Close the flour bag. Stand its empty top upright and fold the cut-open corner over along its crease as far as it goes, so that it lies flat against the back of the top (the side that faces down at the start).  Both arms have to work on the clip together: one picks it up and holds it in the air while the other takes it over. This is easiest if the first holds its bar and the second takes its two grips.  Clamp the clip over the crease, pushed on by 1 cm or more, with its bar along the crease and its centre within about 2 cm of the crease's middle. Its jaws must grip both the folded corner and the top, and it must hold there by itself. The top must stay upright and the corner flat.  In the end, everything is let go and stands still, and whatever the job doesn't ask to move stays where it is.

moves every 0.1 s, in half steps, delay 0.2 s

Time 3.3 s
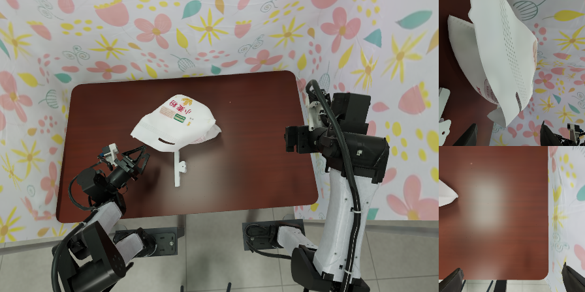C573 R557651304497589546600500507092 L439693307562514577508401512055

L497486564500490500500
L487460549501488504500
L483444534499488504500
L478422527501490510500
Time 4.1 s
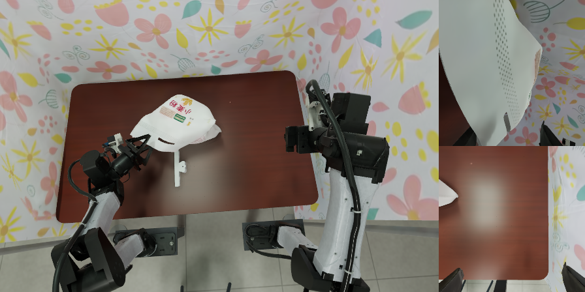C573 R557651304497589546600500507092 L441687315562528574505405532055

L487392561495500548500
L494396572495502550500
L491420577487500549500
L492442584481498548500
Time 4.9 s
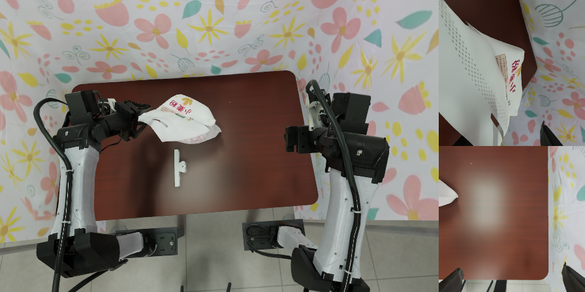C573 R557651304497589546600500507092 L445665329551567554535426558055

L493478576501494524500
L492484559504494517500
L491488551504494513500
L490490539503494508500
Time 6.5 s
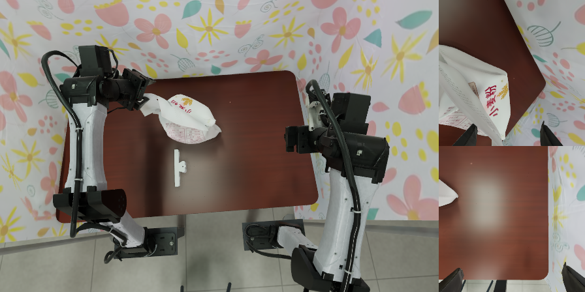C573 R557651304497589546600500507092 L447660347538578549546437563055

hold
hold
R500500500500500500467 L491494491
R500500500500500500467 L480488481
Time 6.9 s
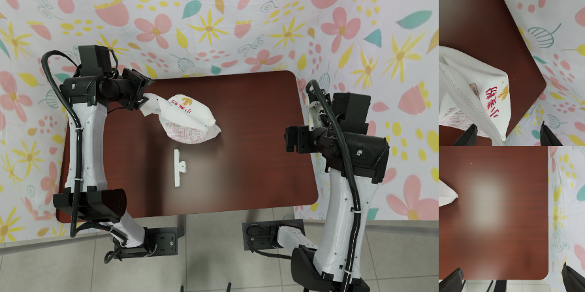C573 R557651304497589546600500507092 L447660347538578550546438563055

R481498505502494500484 L471480460502504500500
R460496510506488499500 L460472438506508503500
R416494520512476498500 L467474402507514507500
R385492528518470499500 L482476374508520511500
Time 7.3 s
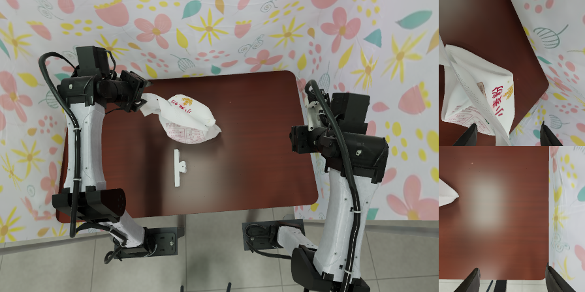C573 R556651305496589546600500509059 L444661344537580547546440566055

R365488527520466499500 L510498356510526518500
R361482525522466499500 L525522350509528523500
R361484527522466499500 L533540351508528527500
R360494531520466499500 L537550354508528529500
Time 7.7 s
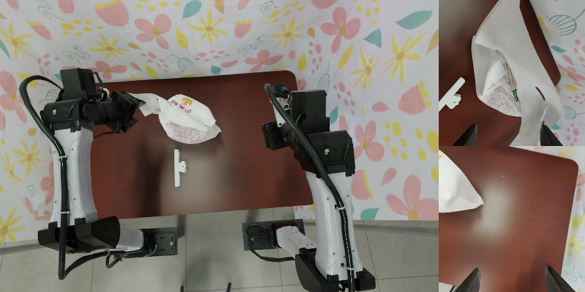C573 R535649311485584553595497531059 L441660325536582545553442562055

R360512534519466497500 L533548369506526527500
R359524536517466494500 L525546384506522527500
R360530534517464492500 L514536417505516521500
R360532534519462493500 L507530440504512517500
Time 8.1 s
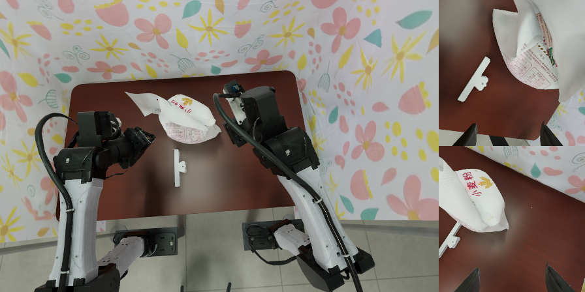C573 R508647317471575560585491552059 L448667301532585543568448552055

R362534531520460491500 L501522466503506510500
R366534529520460491500 L499518480501504508500
R396528521516468490500 L498514488501504506500
R421512517515474492500 L499512490
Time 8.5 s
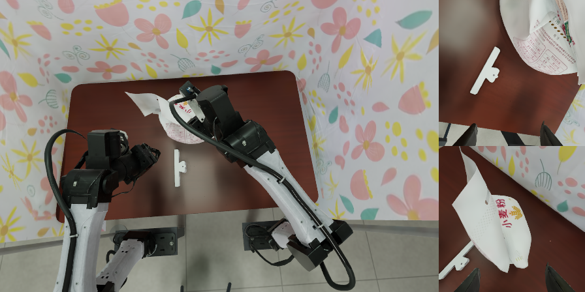C573 R481653324457568559569483570059 L450670293528586543574452548055

R456488510512484498500 L499512490
R475472507512490502500 L502510488
R485470504510494503500 L501506492
R488474502507496505500 L501502496
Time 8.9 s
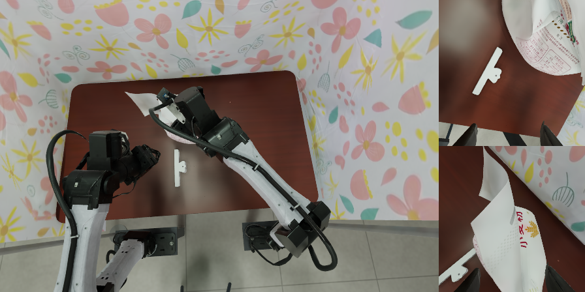C573 R473658325455569557562478576059 L449671293527586542575453547055

R488476502507496505500
R488476502505496505500
R490480501506498503500
R492488501
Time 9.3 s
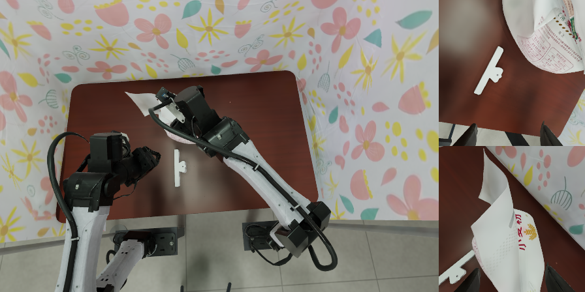C573 R472656326454567558561477576059 L449671292527586543576454546055

hold
hold
hold
hold
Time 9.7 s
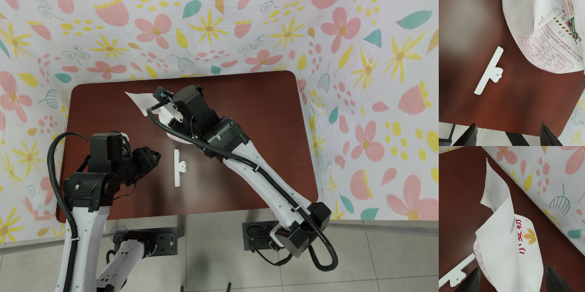C573 R471655326452566559561476576059 L449671292527586543576454546055

R495508507
R490514511500498500500
R480530523
R473542533498496500500
R473552536
R475554535
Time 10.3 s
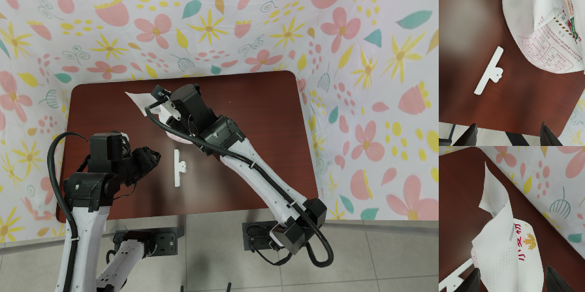C573 R467658330452565559560475576059 L449671292527586543576454546055

R482546530
R486544526
R491544521
R493548517494498497500
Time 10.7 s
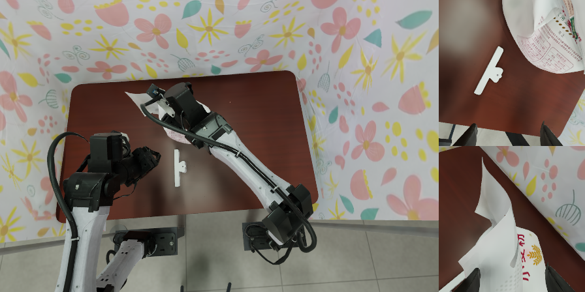C573 R462665335451564559559475577059 L449671292527586543576454546055

R500544514494498497500
R503540510494498497500
R507530505
R512526504494500497500
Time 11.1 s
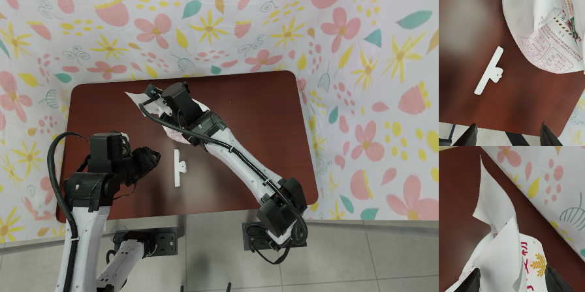C573 R460668337450564558558475577059 L449671292527586543576454546055

R514526502494502497500
R514526502494502497500
R514526502494502497500
R514528502492502497500
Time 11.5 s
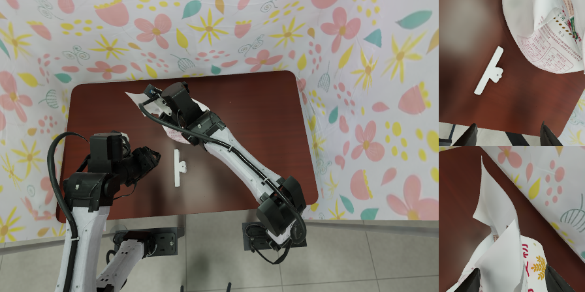C573 R459668337450563558558475577059 L449671292527586543576454546055

R514526502494502497500
R510520499
R506514499
hold
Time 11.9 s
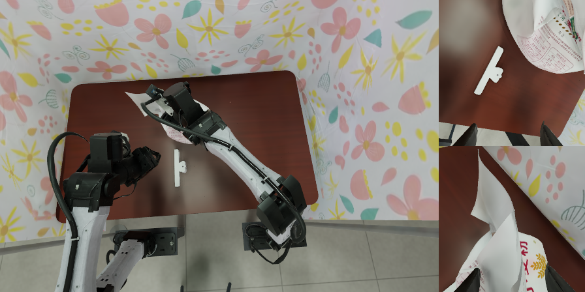C573 R461671338451565557558476578059 L449671292527586543576454546055

hold
hold
R500498500500500500460
R500498500500500500460
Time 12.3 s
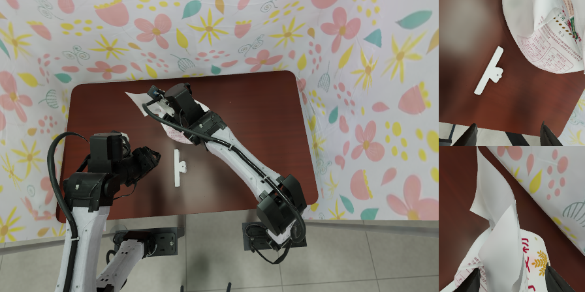C573 R461672337451566557558476578059 L449671292527586543576454546055

R500498500500500500472
R500498502500500500489
hold
hold
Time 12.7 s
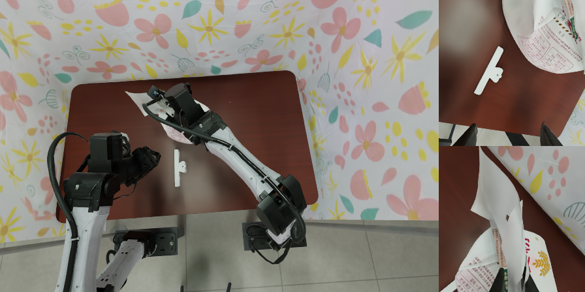C573 R461672338451566557558476578009 L449671292527586543576454546055

hold
hold
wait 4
R498496500
R498492500
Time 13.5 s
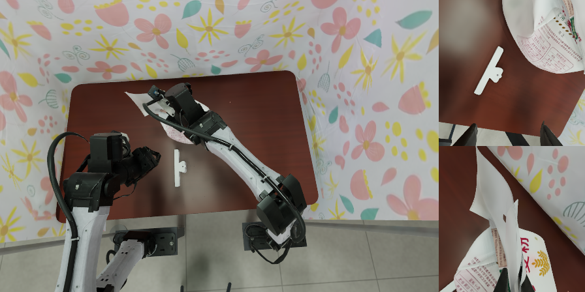C573 R461672338451566557558476578009 L449671292527586543576454546055

R498490500
R498490500
R498492500
R498494500
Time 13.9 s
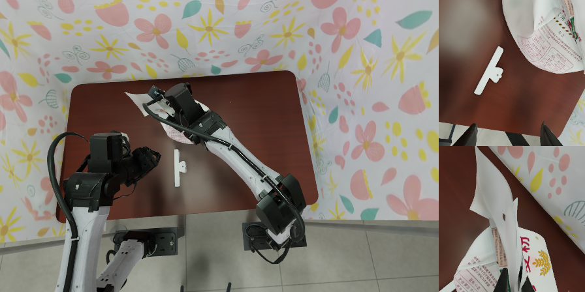C573 R461673338451566557558477578009 L449671292527586543576454546055

R498494500
R500494500
R500496500
hold
hold
